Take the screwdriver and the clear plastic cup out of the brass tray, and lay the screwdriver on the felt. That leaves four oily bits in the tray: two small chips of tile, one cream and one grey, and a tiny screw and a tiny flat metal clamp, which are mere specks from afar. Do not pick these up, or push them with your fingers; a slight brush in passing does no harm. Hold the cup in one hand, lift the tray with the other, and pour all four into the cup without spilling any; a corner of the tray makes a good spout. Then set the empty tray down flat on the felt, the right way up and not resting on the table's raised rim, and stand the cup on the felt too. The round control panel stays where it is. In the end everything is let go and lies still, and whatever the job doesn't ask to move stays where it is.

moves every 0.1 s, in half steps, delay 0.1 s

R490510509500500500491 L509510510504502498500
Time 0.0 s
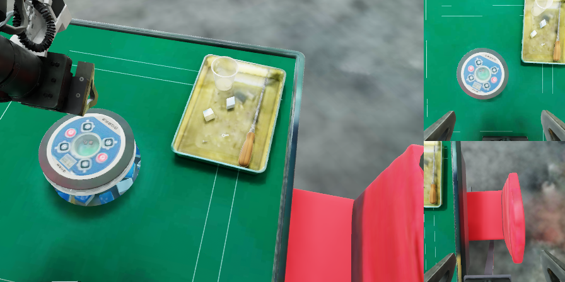C559 R582606306509589545598501478094 L449605336510590542598499479094

R479518517498500500491 L517518519508504498500
R469526526498502500485 L526526529512508495500
R468524532500504500489 L534520534518510493500
R464532540502508500485 L543520546528510490500
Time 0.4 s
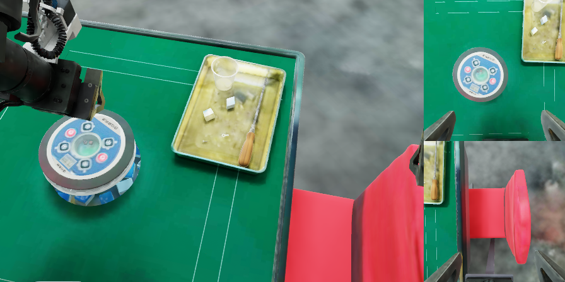C559 R577610307507590543598501481079 L451611338511591540597498477094

R459538548502510500490 L551522555531512486500
R461536548502510500495 L551518555531512484500
R461536552502512500489 L554514563535514482500
R461538556502514498489 L558516567537514482500
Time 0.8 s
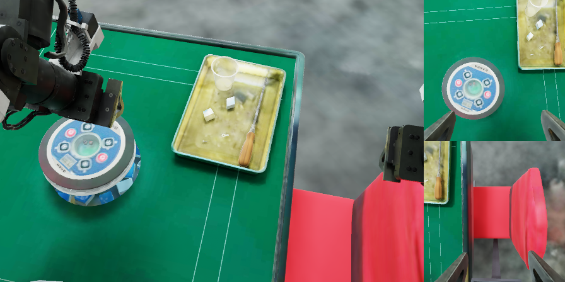C559 R569617313506591540598501482064 L456620343516588545596498471094

R455544559502514498495 L566518568539516482500
R471532546502514500500 L553500557533512484500
R470532544502514500490 L551496561535512482500
R465534548504514500490 L554500567537514482500
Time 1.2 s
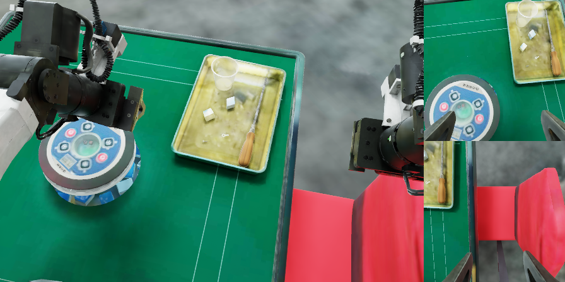C559 R562624319507592538598500481054 L463627350523582553594497465094

R449546553500510500494 L564522569535516480500
R462538544500510500500 L555514557529514484500
R465536546502510500500 L555512561529514482500
R463536546502512498500 L558510565533516482500
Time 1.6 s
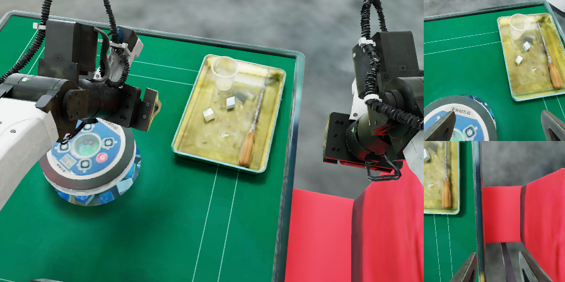C559 R555630325507593536598500480047 L469634355529576558591496460094

R449546553500510498500 L566522568533518480500
R460538542500510498500 L555514557529516482500
R463534546502510500500 L557508559531516482500
R461526550506510500500 L560502563535516482500
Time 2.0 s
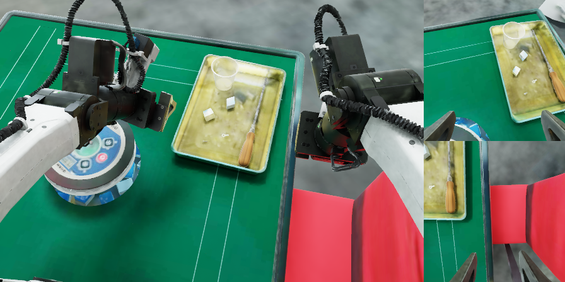C559 R547638331508594532598499479047 L475642363537568563588495454094

R449534559504510500500 L568514566537518480500
R457522552506508500500 L557510551529516484500
R455518557508508502500 L557506553531516482500
R455516559508510502500 L559500559535518482500
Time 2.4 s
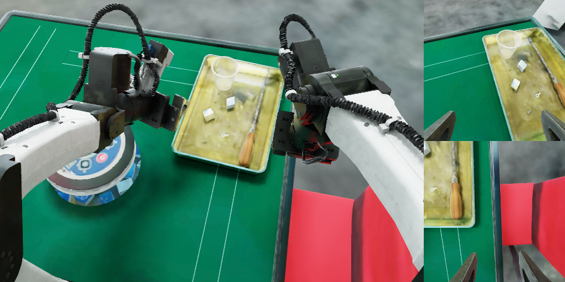C559 R540646336509595529597498478047 L482649371543561567585496448094

R444526565506508500500 L568512562537520480500
R455522553504508500500 L555510545529516484500
R457526548504508500500 L557504545529516484500
R459528552504510500500 L561496551531516482500
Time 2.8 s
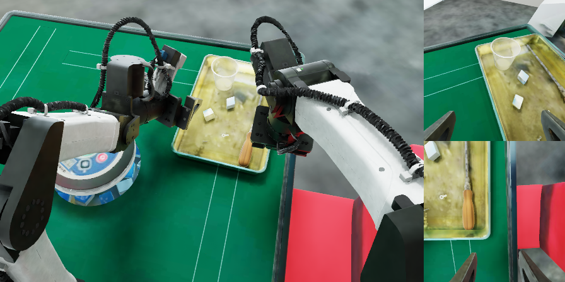C559 R533652342508595529597498477047 L488656378549553569582497443094

R453532557506508500500 L563502557531516482500
R455540553504506500500 L563498561527514484500
R464538544504506500500 L559476561529512484500
R474530541506506500500 L555462557527510486500
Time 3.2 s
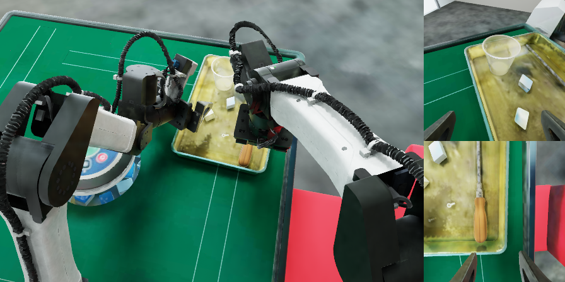C559 R527660348509596527597498476047 L495665384555547569579498439094

R482518535506506500500 L544460544523510487500
R486514531506506500500 L540470536517508489500
R488512529506506500500 L536476530514506491500
R487514527506504500500 L536480528512506491500
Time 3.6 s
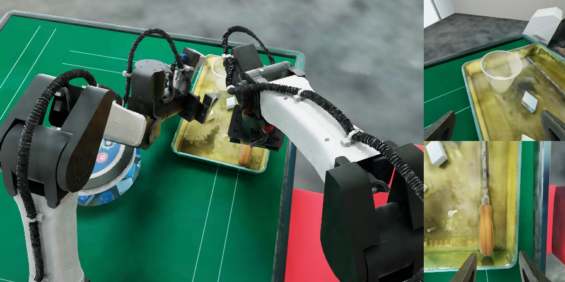C559 R525665351509596527597498475047 L499664390557541571578500437094

R489516523506504498500 L533482524510506491500
R489514523506504498500 L529482524510504493500
R491514521506504498500 L527482525510504493500
R491516521504504498500 L527484525510504493500
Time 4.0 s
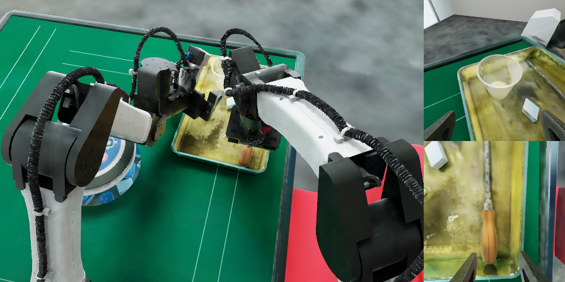C559 R524667353509596527597499474047 L502665392559540571577500436094

R493514518 L525486525508502494500
R495510516 L521484519508502494500
R495502514504504498500 L517482515508502494500
R495498514506504498500 L515480513508502494500
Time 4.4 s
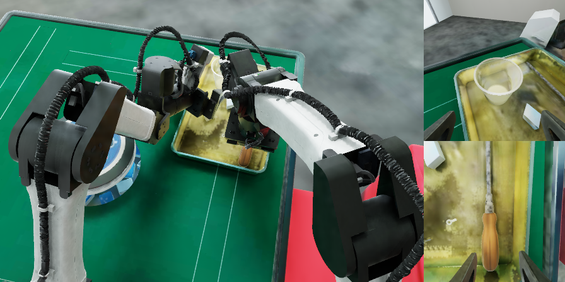C559 R524670354509596527597498474047 L503666393559539570577500436094

R495498514506504498500 L515480513508502494500
R495498512504504498500 L515480513508502494500
R495498510 L515480513508502494500
R495498510 L515480513508502496500
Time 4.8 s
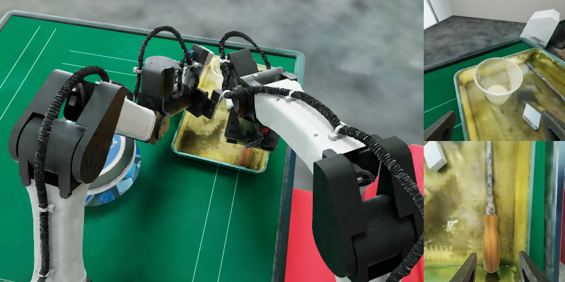C559 R524670354509596528597499474047 L503666393559539570577500436094

R495498510 L513482511508502496500
R495498510 L508488508506502496500
R495498510 L506492504
R495498510 L506494504
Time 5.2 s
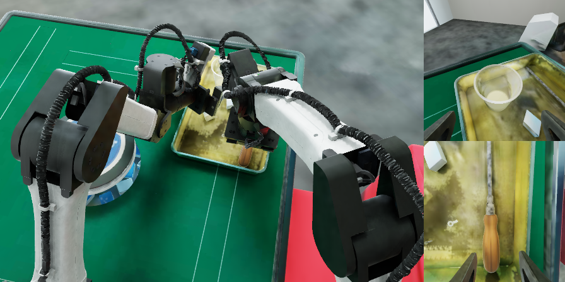C559 R524670354509596528597499474047 L504664395560537571576500436094

R495498510 L504492504
R496498506 L504494504
L504494504
L506494504
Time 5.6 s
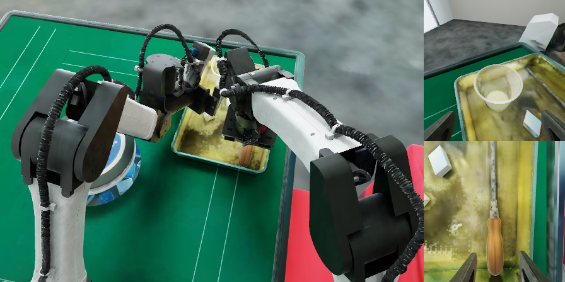C559 R523669356509595529596499473047 L504664395560537571577500436094

R504502498 L504494504
R504502498 L504492504
R502502496 L506492504
R502502496 L506492504
R502502496 L504492504
R502502496 L504494502
R502502496 L504494502
R502502496 L504492504
L506494502
L504494502
R500506496 L504494502
R498512494500498500500 L504494502
R497516490 L504494502
R499518488 L504494502
R499522486500496500500 L504494502
